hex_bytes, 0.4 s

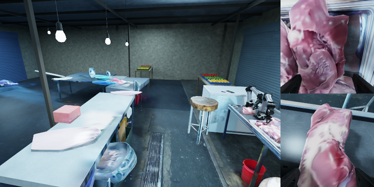R 1871 971 2246, -61 79 1, 2 0 100, 91. L 1732 968 1790, -3 100 4, 23 -3 97, 91. Camera 1082, 0 30 95, 100 0 0

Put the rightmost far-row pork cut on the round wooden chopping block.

80480B9087FD8007FF0008007EF9127F57EE802009
